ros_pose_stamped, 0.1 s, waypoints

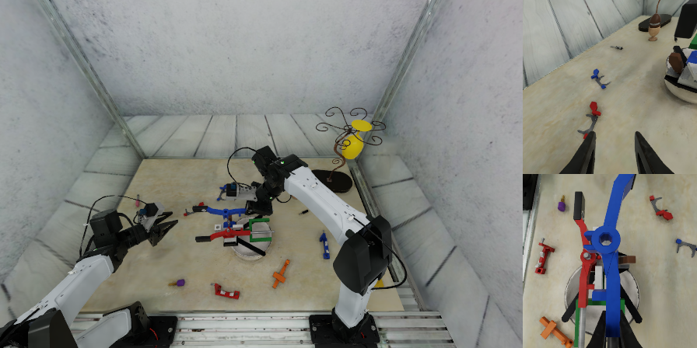R 296 -15 208, -4 54 -84, 100 6 -1, 11. L 301 253 155, 68 -64 -35, -71 -69 -13, 32. Camera -55 -55 792, 66 -1 -75, -1 -100 0
right_pose: {position: {x: 0.2961, y: -0.0149, z: 0.2082}, orientation: {x: -0.659, y: -0.698, z: -0.189, w: 0.207}}
right_gripper: {position: 0.0109}
left_pose: {position: {x: 0.3010, y: 0.2528, z: 0.1548}, orientation: {x: 0.739, y: -0.357, z: 0.545, w: 0.172}}
left_gripper: {position: 0.0324}

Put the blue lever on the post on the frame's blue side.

right_pose: {position: {x: 0.2974, y: -0.0174, z: 0.2024}, orientation: {x: -0.664, y: -0.697, z: -0.186, w: 0.196}}
right_gripper: {position: 0.0000}
left_pose: {position: {x: 0.3026, y: 0.2563, z: 0.1552}, orientation: {x: 0.743, y: -0.351, z: 0.546, w: 0.163}}
left_gripper: {position: 0.0333}
